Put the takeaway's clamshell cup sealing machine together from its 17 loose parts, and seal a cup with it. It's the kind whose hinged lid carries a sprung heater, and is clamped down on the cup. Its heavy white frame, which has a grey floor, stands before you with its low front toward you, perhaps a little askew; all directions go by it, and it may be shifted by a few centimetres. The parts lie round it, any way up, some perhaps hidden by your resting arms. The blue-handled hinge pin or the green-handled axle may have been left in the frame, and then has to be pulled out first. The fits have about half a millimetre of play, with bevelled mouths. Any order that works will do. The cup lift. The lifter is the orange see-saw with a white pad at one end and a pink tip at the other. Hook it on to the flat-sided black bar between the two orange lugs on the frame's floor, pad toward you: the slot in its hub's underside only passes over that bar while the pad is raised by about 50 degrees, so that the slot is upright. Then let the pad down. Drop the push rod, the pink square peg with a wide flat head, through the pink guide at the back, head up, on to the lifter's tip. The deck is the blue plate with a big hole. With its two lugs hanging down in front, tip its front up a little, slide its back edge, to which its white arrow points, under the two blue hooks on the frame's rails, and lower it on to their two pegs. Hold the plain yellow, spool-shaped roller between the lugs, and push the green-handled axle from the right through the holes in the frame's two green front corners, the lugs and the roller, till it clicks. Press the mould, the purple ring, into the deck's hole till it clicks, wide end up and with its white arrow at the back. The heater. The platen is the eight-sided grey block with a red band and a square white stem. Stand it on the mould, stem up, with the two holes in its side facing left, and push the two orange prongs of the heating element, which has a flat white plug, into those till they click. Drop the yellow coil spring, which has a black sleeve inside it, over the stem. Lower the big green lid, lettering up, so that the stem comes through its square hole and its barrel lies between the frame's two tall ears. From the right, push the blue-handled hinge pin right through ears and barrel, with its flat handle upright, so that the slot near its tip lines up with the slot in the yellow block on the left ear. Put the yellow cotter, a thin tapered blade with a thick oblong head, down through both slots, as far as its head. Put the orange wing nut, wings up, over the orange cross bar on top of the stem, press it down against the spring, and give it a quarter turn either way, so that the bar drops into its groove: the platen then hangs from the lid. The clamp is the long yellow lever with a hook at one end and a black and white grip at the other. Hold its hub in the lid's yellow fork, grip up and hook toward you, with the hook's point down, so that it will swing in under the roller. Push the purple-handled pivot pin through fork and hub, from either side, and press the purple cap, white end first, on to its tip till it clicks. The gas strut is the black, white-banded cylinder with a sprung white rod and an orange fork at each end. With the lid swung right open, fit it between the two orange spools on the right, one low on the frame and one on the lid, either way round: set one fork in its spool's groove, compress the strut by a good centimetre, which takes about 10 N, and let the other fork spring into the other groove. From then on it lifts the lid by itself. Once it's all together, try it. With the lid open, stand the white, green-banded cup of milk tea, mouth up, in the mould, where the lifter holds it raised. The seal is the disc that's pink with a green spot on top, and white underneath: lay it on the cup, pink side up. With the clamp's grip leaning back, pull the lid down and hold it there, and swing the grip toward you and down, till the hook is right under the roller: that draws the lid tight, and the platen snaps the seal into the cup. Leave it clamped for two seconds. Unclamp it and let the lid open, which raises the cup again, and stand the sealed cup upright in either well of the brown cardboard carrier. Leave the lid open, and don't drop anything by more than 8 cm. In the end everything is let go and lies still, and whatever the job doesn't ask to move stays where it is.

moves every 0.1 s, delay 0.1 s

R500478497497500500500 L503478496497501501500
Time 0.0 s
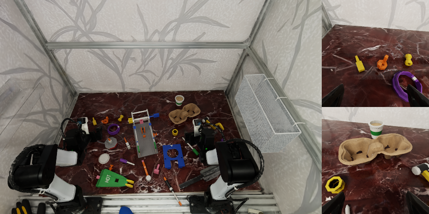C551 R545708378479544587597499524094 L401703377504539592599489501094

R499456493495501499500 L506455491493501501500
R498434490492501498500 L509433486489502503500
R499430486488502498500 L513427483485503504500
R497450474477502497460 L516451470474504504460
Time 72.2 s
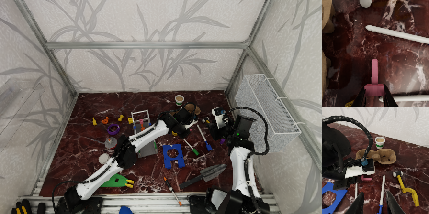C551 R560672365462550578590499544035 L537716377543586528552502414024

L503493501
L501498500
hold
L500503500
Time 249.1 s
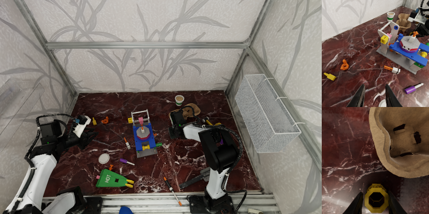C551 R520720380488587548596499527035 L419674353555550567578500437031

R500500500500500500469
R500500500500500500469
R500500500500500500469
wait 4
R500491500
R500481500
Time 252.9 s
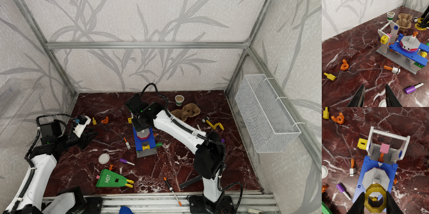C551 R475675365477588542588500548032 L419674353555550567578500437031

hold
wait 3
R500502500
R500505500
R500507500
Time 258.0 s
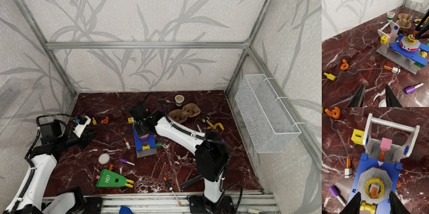C551 R476684364476586544587500549045 L419674353555550567578500437031

R499485473495486492500
R495499463493481489506
R494511454491478488506
R493513457491481490500
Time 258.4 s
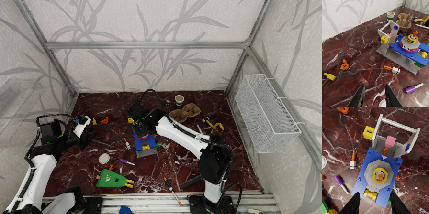C551 R475679357476588540581496558049 L419674353555550567578500437031

R492516457492482491500
R493519456492484491500
R492523452492483491500
R496519463493488492500
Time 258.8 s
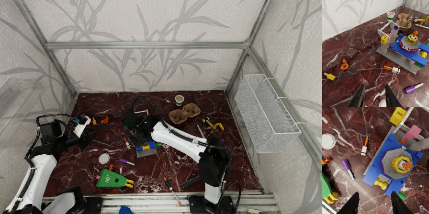C551 R472681347476591533571493570050 L419674353555550567578500437031

R496519464493488492500
R496520463493488492500
R494526455492486491500
R496525461492488491500
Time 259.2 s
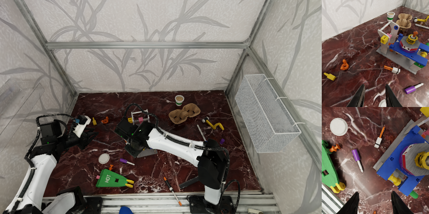C551 R469685337477594527561492579050 L419674353555550567578500437031

R496526462492488491500
R496529462492488490500
R495535456491486488500
R497534462491488488500
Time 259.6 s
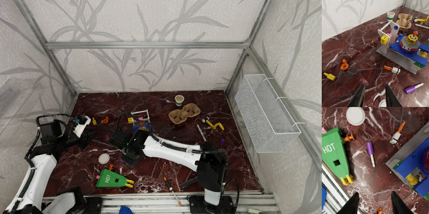C551 R466687327477595522551493586050 L419674353555550567578500437031

R499536462491487486500
R500535464491487486500
R500534463491486486500
R500527470492488489500
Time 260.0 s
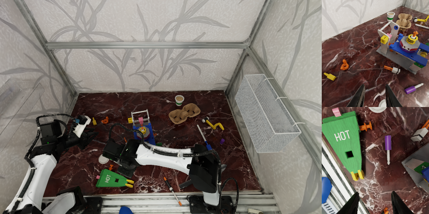C551 R462695315483597514537493593050 L419674353555550567578500437031

R501523476492488489500
R501520481493488490500
R500522480493487489500
R502522480493487489500
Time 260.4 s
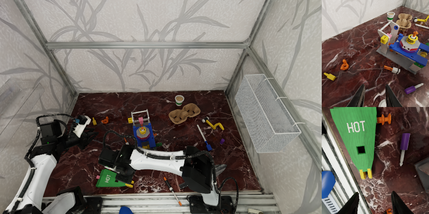C551 R461699309487599509526495596050 L419674353555550567578500437031

R504521483493490490500
R505520488494494492500
R506520490495496493500
R506522491495497493500
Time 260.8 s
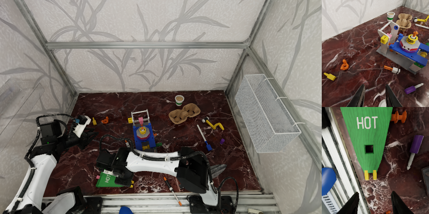C551 R460701307489599506518496598050 L419674353555550567578500437031

R506524491495498493500
R506525491495498493500
R507523491495498493500
R507521491495498493500
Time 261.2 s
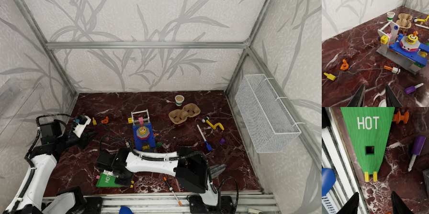C551 R460703307489599506517496598050 L419674353555550567578500437031

R507519492496499493500
R508519492496499493500
R508519492496499493500
R508516492496499493500
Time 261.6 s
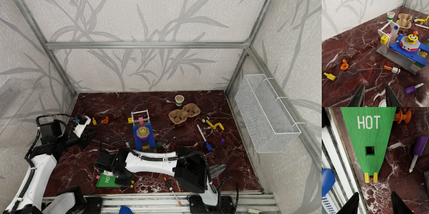C551 R460704307491599505517497599050 L419674353555550567578500437031

R506510493497499495500
R504503496498499497500
R503499498
R502498499
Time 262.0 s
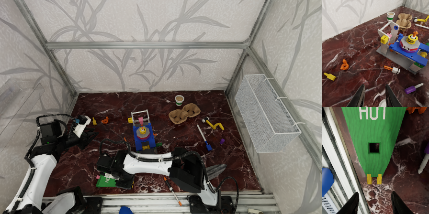C551 R461708305495600502516499599050 L419674353555550567578500437031

R501498500
hold
R499498501
R498498501
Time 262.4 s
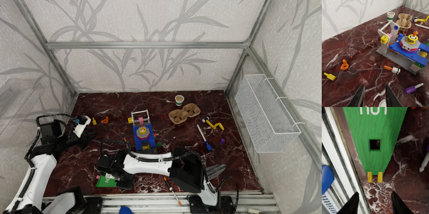C551 R462708305496600501516499599050 L419674353555550567578500437031

R498498501
R498498501
R498498501
R498498501
R498499501
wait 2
